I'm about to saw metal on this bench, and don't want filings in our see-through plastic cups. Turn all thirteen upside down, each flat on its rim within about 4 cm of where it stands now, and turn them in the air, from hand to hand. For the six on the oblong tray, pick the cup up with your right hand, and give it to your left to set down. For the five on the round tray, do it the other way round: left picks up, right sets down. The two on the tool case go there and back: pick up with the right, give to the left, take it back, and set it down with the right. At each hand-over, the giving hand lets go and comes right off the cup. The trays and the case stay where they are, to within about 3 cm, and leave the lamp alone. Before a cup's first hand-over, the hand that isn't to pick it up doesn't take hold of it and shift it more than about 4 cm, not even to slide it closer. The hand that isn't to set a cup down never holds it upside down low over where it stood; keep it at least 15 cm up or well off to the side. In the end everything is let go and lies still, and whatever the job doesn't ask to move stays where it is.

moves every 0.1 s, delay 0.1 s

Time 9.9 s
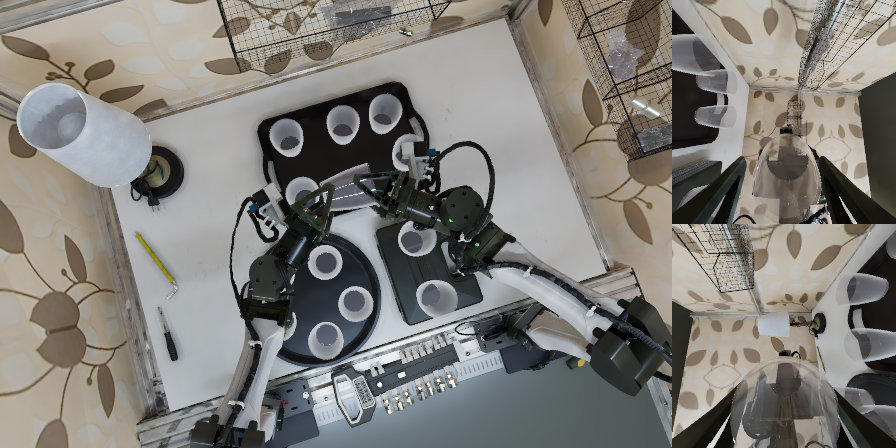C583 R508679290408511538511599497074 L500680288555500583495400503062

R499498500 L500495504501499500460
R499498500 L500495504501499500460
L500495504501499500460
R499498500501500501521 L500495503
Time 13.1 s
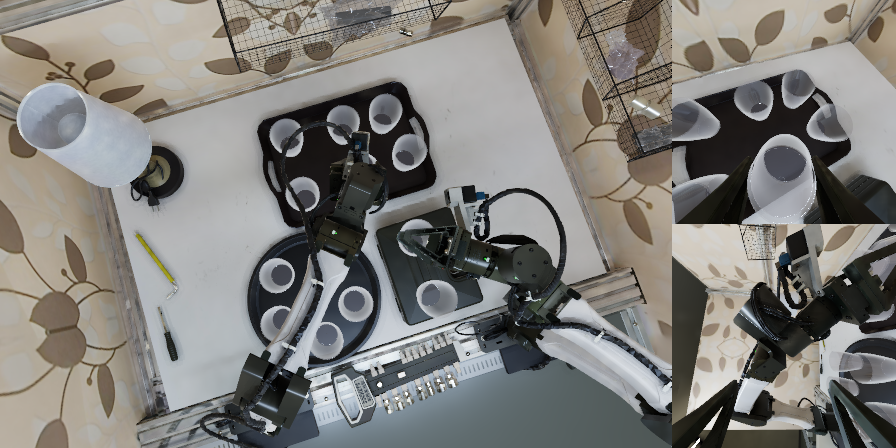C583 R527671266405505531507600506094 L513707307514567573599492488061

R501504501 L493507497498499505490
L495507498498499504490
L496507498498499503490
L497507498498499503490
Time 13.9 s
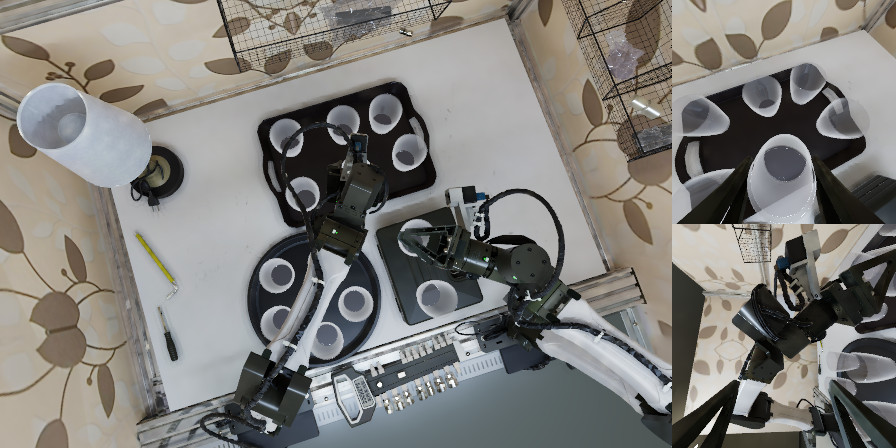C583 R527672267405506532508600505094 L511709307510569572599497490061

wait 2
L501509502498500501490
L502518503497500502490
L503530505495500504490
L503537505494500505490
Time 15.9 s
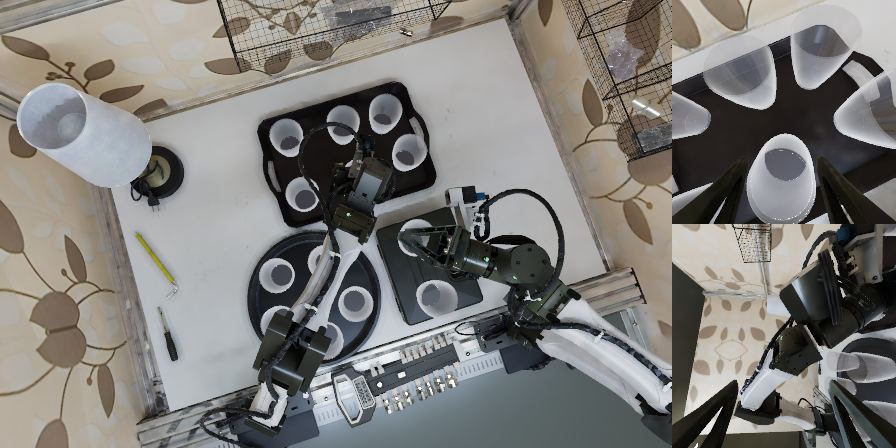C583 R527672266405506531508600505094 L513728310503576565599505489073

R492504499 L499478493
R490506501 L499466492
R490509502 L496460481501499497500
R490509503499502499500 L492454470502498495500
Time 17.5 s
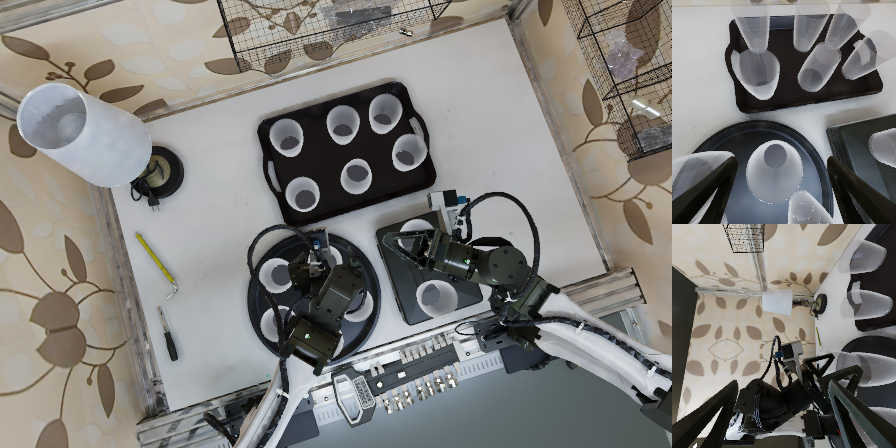C583 R521677265405508530510599504094 L496713258498575566598490515094

R498498504 L493497496503494497500
R498498504 L494498496502496498500
R498498504 L495498496502497498500
R499497503 L495497496502497498500
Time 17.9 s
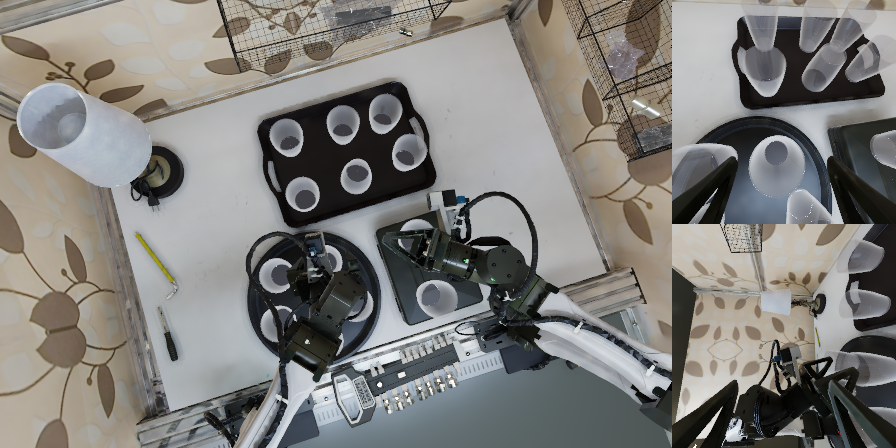C583 R520677266405509530510599503094 L495713258496575566598489518094

R499496503 L497497497502498498500
R500495502 L498497499
R500497502
hold
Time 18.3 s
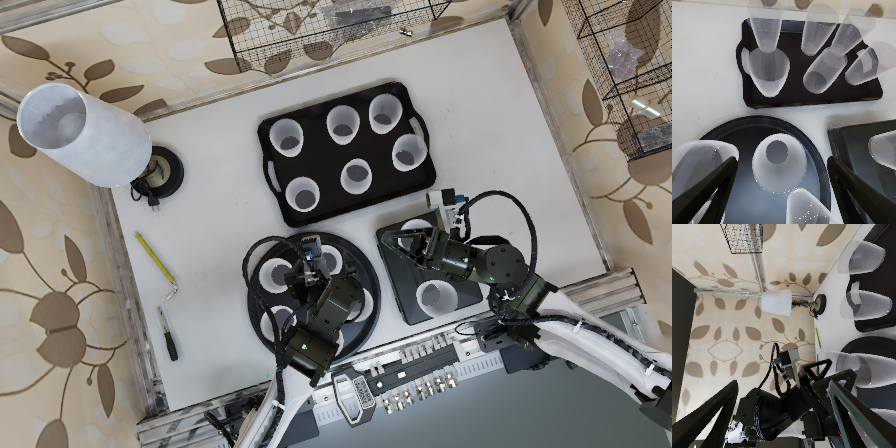C583 R520676266405508531510599504094 L494712257497574567597487520094

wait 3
L500511501495500503500
L500522502490500506500
L501535503486500509500
L502540503485500509500
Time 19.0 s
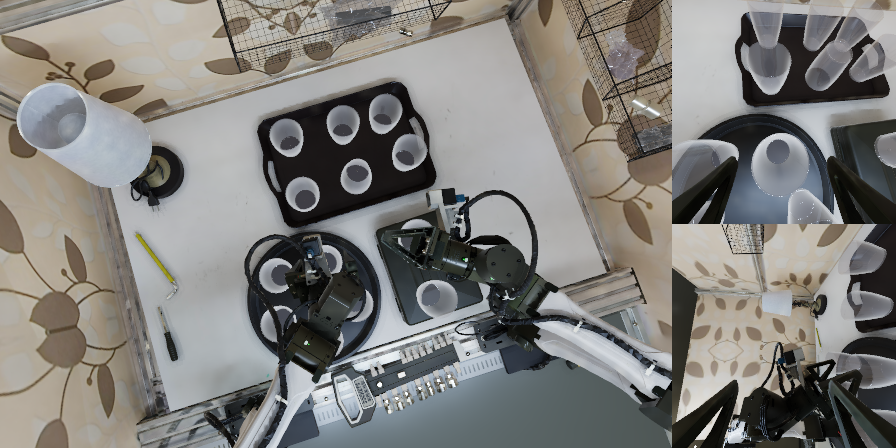C583 R520676266405508531510599504094 L494718257493578562598492520094

L501532502489501507500
L501523502492500505500
L501513503496500503500
L502508504497501502500
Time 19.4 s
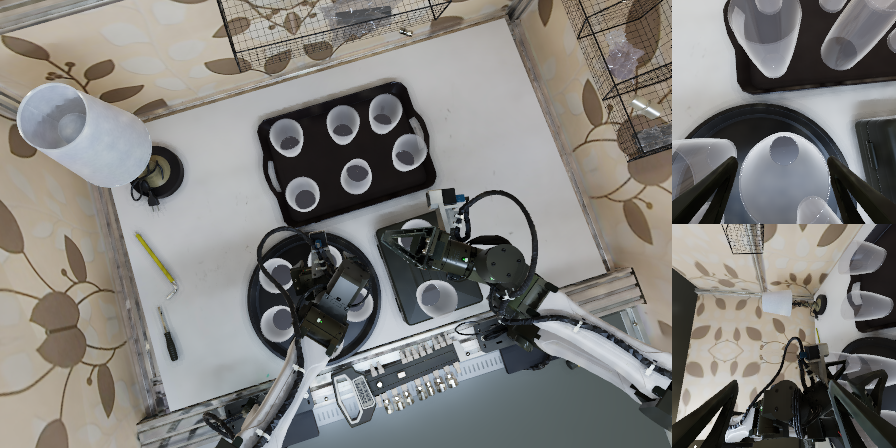C583 R520676266405508531510599504094 L494727257488583554598500521094

L502503504499500501460
L502501504499500501460
L502501504499501501460
L502501504499500501460
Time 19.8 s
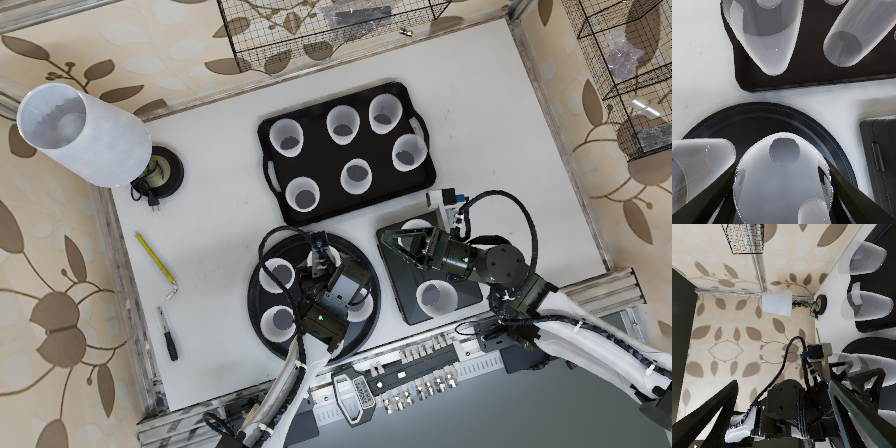C583 R520676266405508531510599504094 L494728257488584554598500521075

L502501504499500501460
L502501503499501501460
R502501500 L500495501500500500490
R503502500 L500489499501501499490
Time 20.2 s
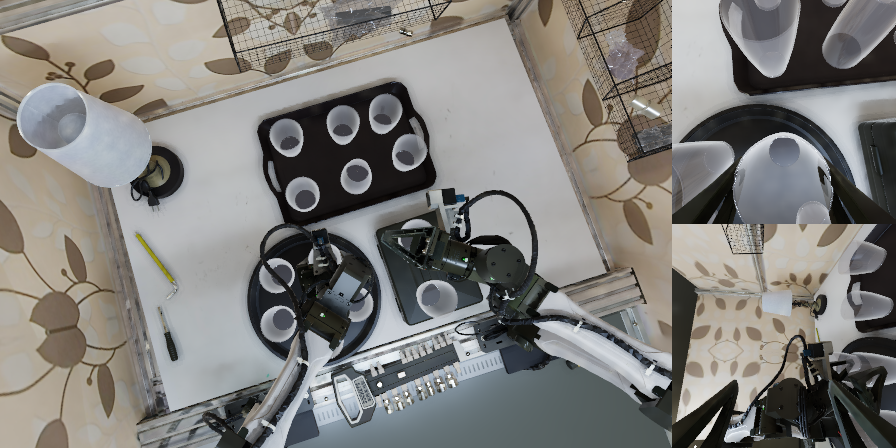C583 R520676266405508531510599504094 L494728258488584554598501521075

R505502500 L500479499503501498490
R508502500 L501468500506500496490
R509503500 L502453501510500494490
R509503498501499500500 L502444502512500493490
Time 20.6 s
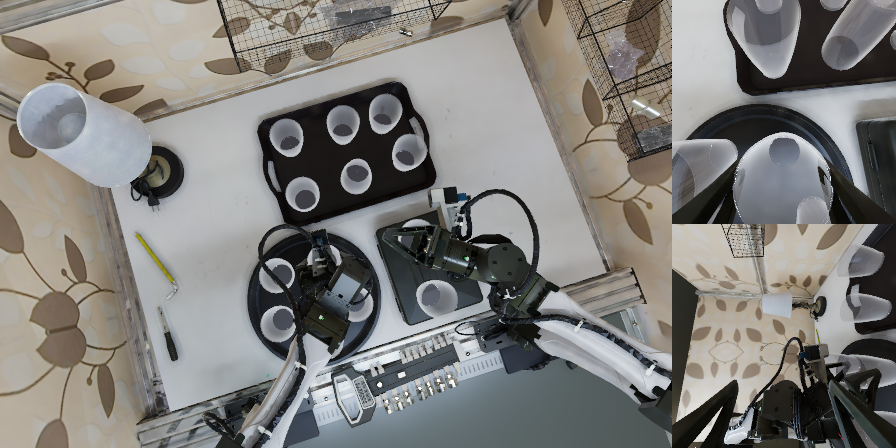C583 R521675267406507532509599504094 L494722258489582556598499521075

R507506496 L502445503512500487490
R507509496 L502449503511500482490
R506509496 L505455502510501474490
R505508496 L508458504510501468490
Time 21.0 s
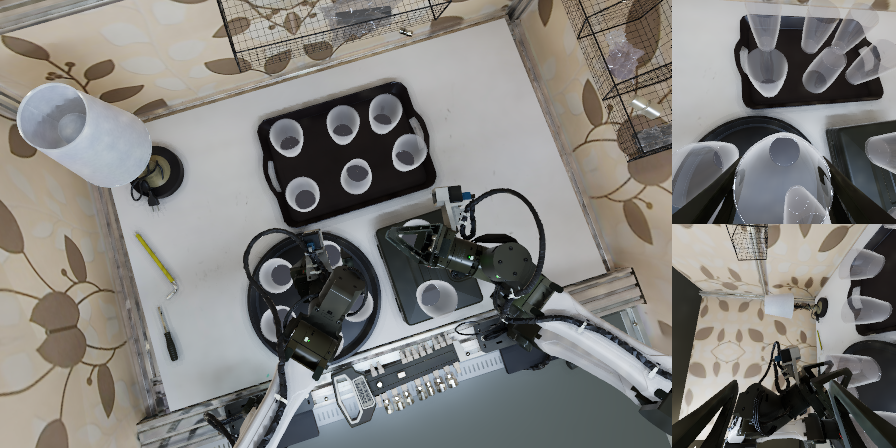C583 R522675268406507532509600504094 L494708259500576565596483521075

R504507496 L513459505511501461490
R504508496 L516463505511502457490
R504508496 L519466505511503454490
R504508496 L521465506512504451490
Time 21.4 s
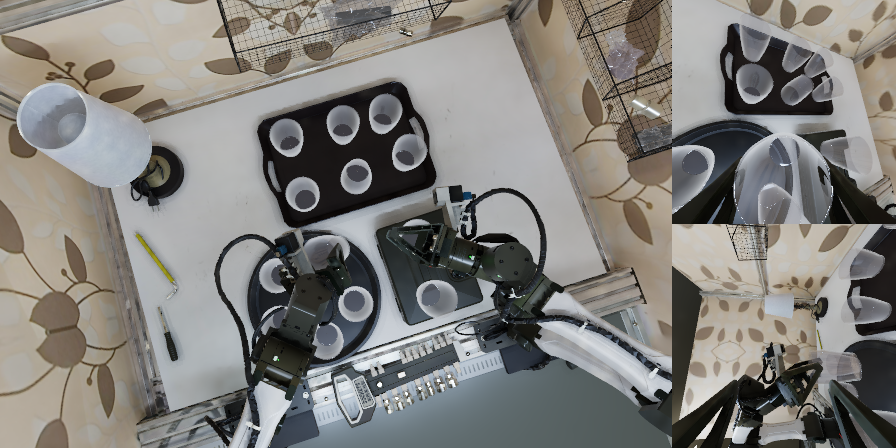C583 R523675267405507532509600504094 L495698261523565572583448521075

R503506497 L523461507513505449490
R502504498 L523457507515506448490
R501502499 L523453507516506449490
L522451506517506450490
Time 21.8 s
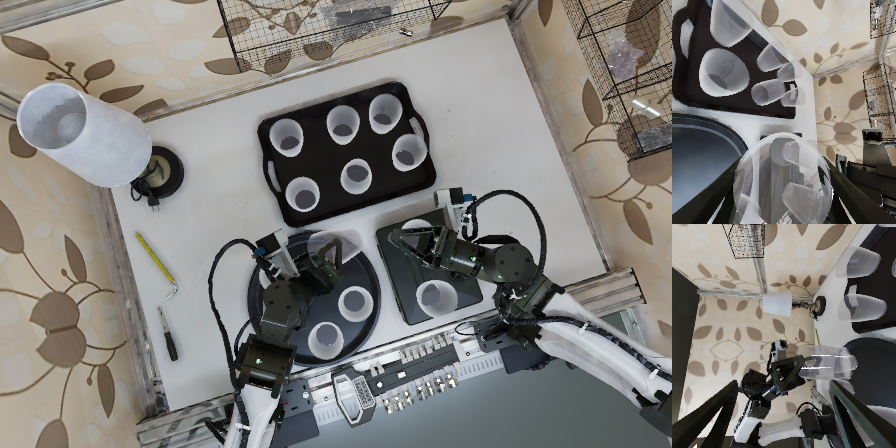C583 R524677267405508531509599504094 L498694264546545577551416519075

L521449505517506454490
L518451505517505457490
L514456503515505463490
L511459500515504468490
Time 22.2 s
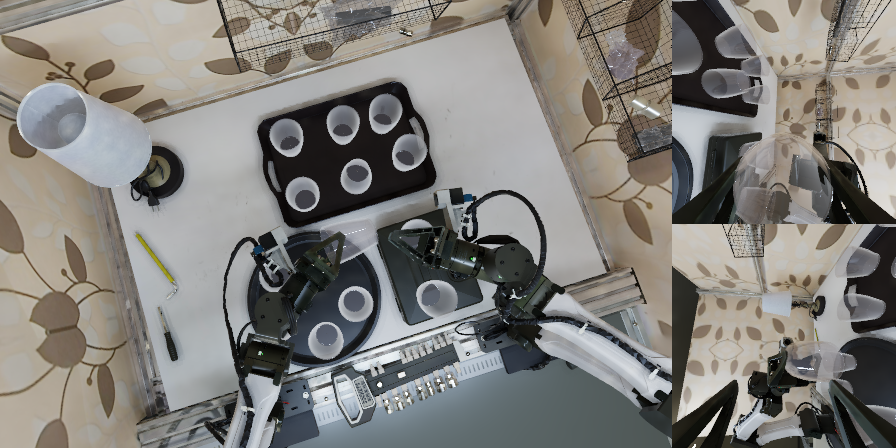C583 R524677267405508531510599505094 L503688267557517580514402511075

L508463497513504477490
L506468494512504485490
L504474493510504491490
L504482492507504495490
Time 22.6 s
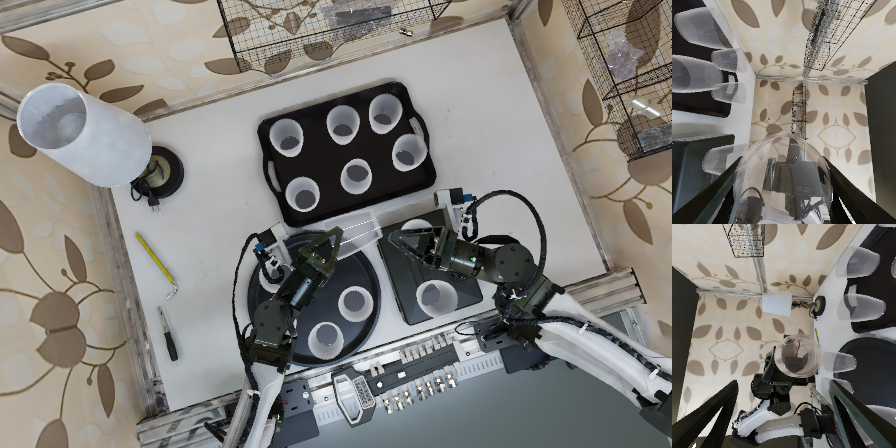C583 R524677267405508531510599505094 L503681268558501581497400504075

L504489492505504497490
L504492492504503498490
L503492493504503499490
L502493495504502499490
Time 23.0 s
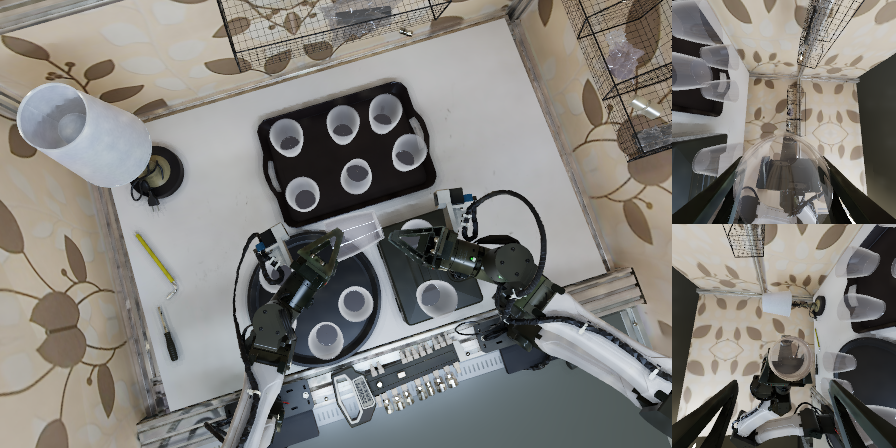C583 R524677267405508531510599505094 L504680267560499580494400502075

L501493496503501499490
L500495497
L500497499
hold
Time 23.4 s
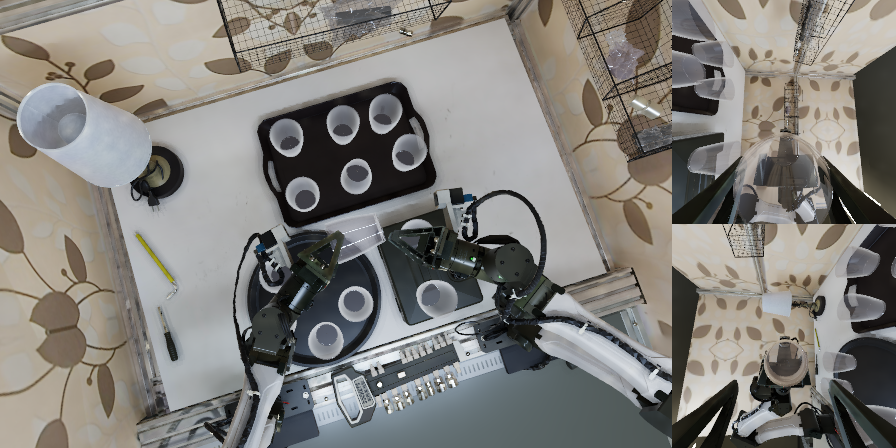C583 R524677267405508531510599505094 L504678266561496579493400499075

hold
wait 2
R488501504
R477502508
R469501510
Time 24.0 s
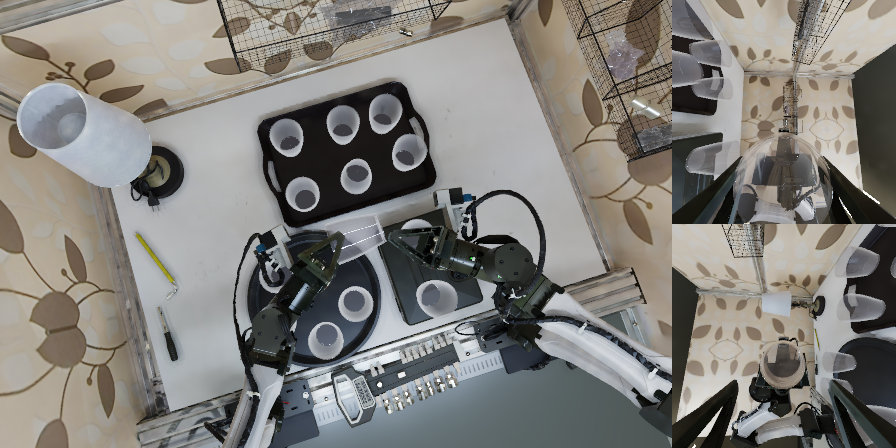C583 R522680268405510531512599503094 L504678266561495579493400499075

R466493510
R472484508504500504500
R478486506503501504500
R486487504503501504500
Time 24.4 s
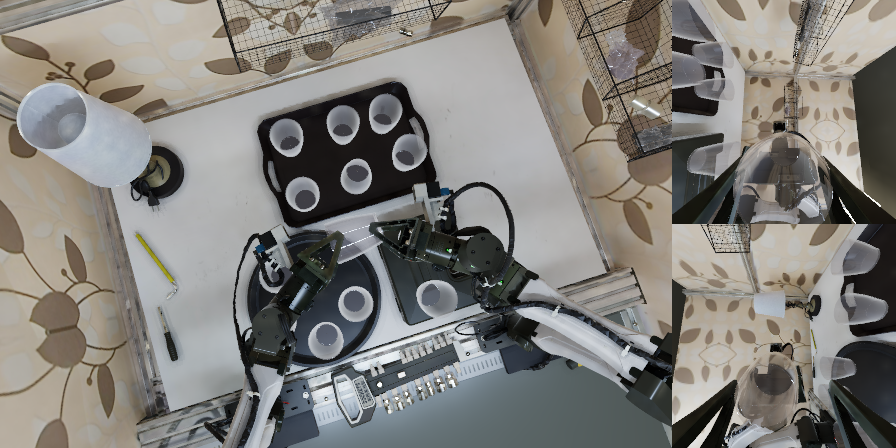C583 R514682270406512531513599503094 L504679267560496580494400500075

R489487502503500504500
R492487501502500503460
R492487500502500503460
R493493500501500501460 L500497500
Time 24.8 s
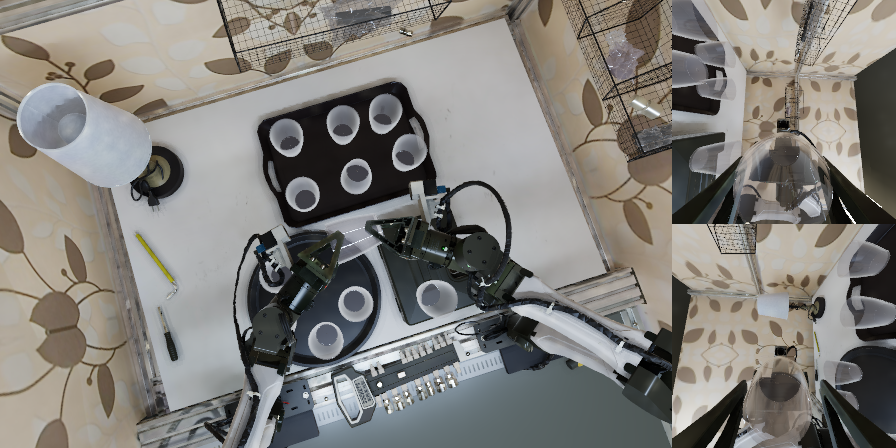C583 R513679271405508531510599505062 L504680267560497580494400501075

R494498499499500500460 L500496500
R494498499499500500460 L500496500
R495498499499499500460 L501496499
R496499498 L502496499502502500521
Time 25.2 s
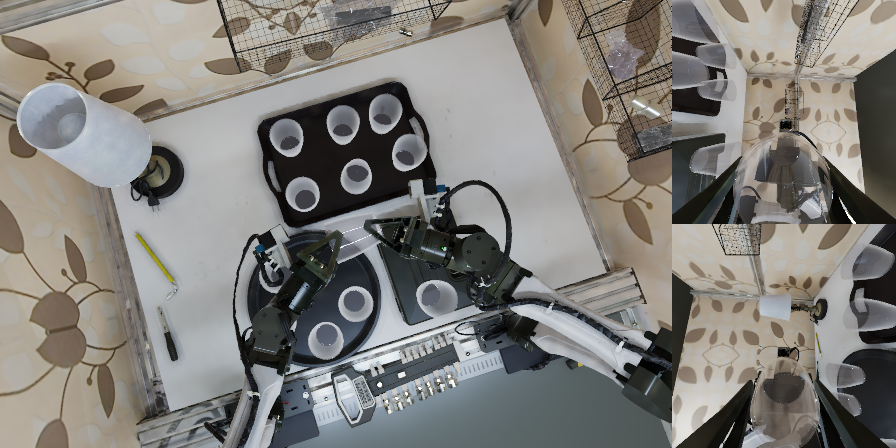C583 R512678272406508533510599506062 L503679267559497581494400501075

R497499498 L503497498502502500521
R498500497 L504497498501502500518
R502497500 L500503501
R503497501 L499505502
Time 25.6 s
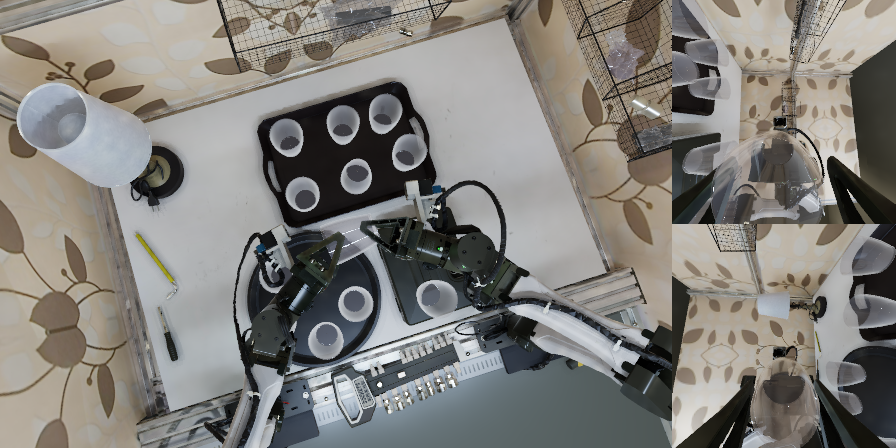C583 R511679271405509531511599504062 L505677266561494579493400498094

R503497501 L498505502
R503497501 L495505498
R502497501 L491505494
R501498502504500498490 L483506483
R500499504507500495490 L477507473
R497503503511499490490 L472512469499500507500
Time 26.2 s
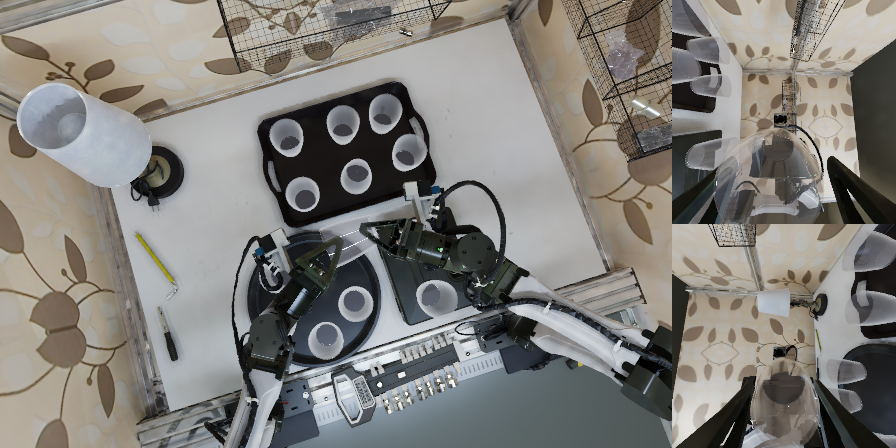C583 R510679270405509529511599505062 L502677262562494579493400498094

R494508502514498485490 L474516470500501513500
R491518498516497479490 L478524471501502522500
R488525494517497476490 L481536471500503528500
R485530490519496472490 L482547471498504535500
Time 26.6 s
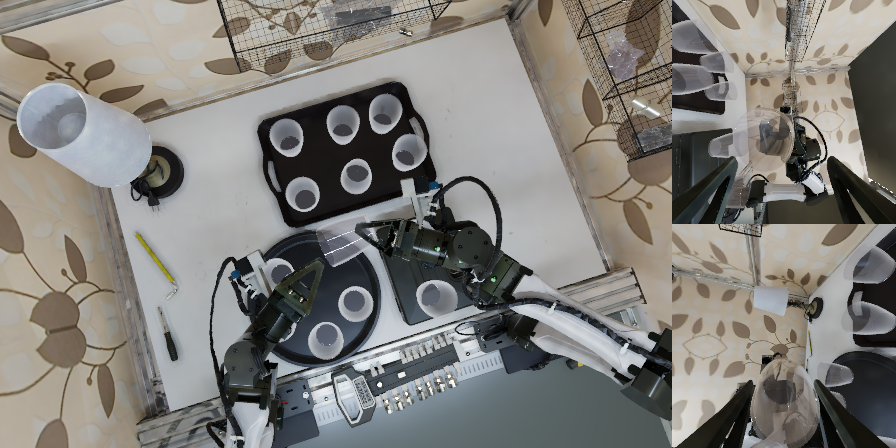C583 R508679270406518528524595520062 L493676253561497579508401490094

R484535488520495470490 L482553471498504540500
R486537489522495468490 L483557470498505544500
R488539490523495467490 L483554469499506546500
R490540490524495466490 L481550469500506548500
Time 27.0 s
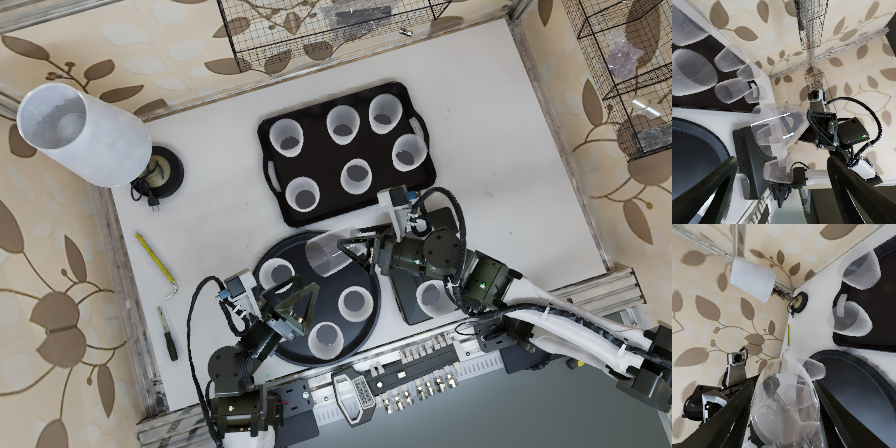C583 R502686264411537526545580540062 L487688245559519578546412487094

R491540491524494466490 L480548468502506549500
R493539492524495466490 L478548468502506550500
R494538494524495467490 L476549468502505550500
R495536495523495468490 L474545470502504550500
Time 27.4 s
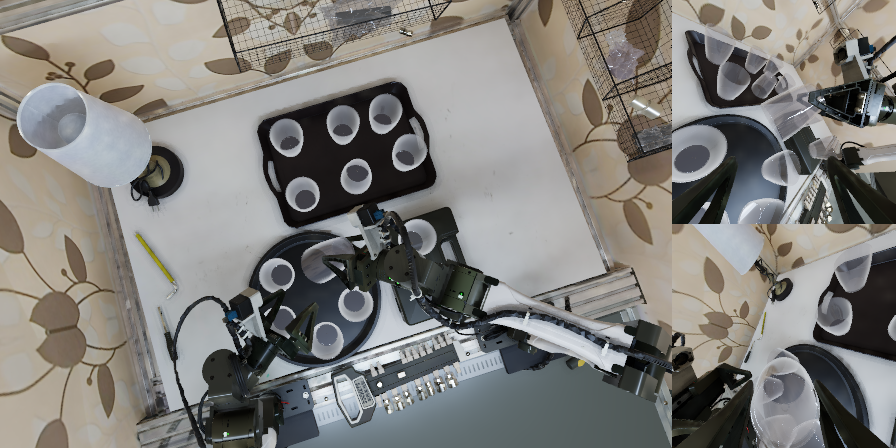C583 R497696260422556530561553559062 L482698236550539577579443477094

R496535496522496469490 L473544471502503549500
R497532498521497472490 L474543473501502546500
R497529498519497474490 L475544473499502543500
R498525500516498479490 L477544476497501537500
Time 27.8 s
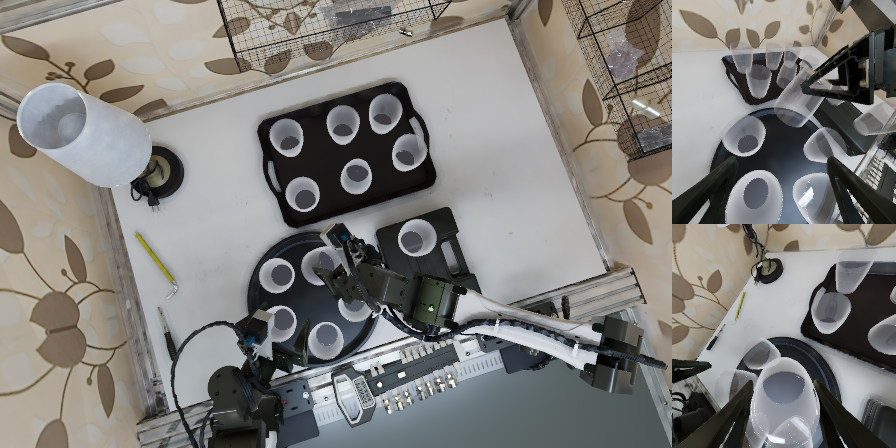C583 R494704257436567537566525571062 L476705229533549581594485471094

R496521501514499482490 L478540479496499532500
R500515502510500488490 L483531486495498522500
R502510503507501491490 L486524491495498513500
R504507503505501494490 L488519494495497507500
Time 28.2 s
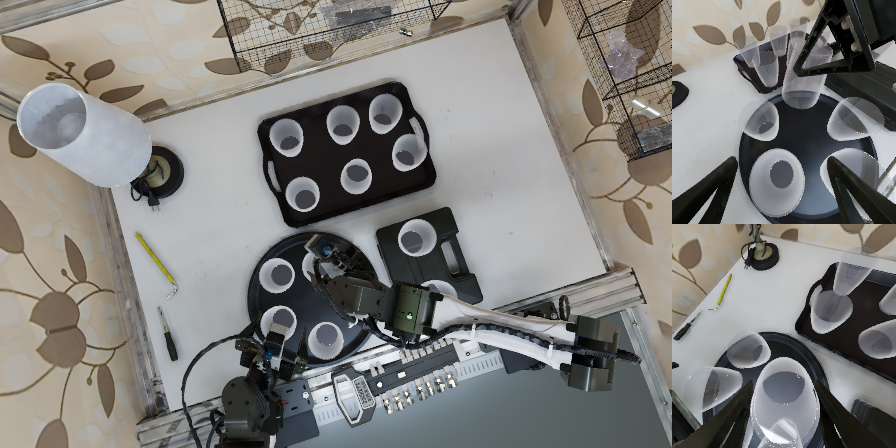C583 R492708256443571541566511574062 L472711225522555581595508469094

R503506503504501496490 L491516495495497505500
R502506502503501496490 L495514495495498503500
R502506502502501496490 L495513496495498502500
R501506501502501497490 L497512496496499502500
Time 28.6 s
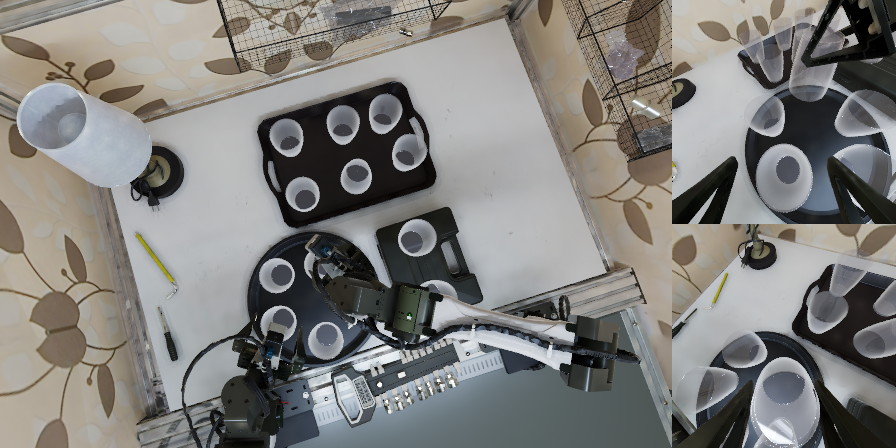C583 R493708257444571543567508574062 L470713224519557580595510471094

R501505500 L498508497497499501500
R501503500 L499504499
hold
hold
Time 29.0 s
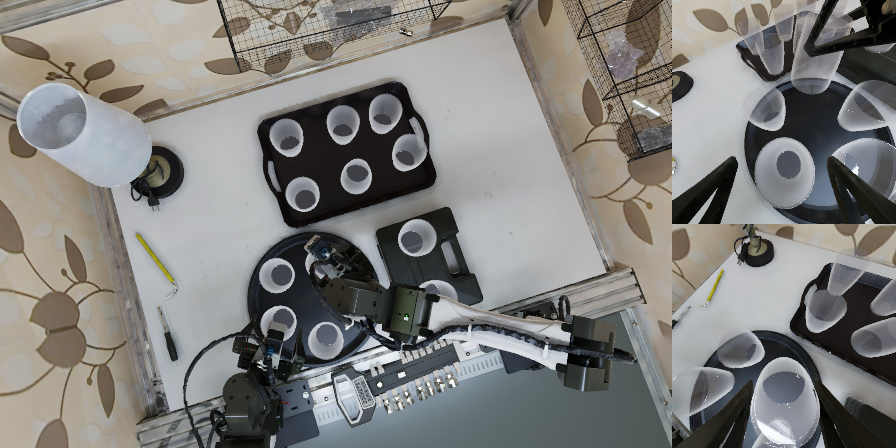C583 R493709257446571544568506574062 L470715223517559579595511471094

hold
hold
R499511500499500498490 L501506501495500499500
R498520500500500496490 L501512502489500499500
R496533500500500493490 L501520502483500499500
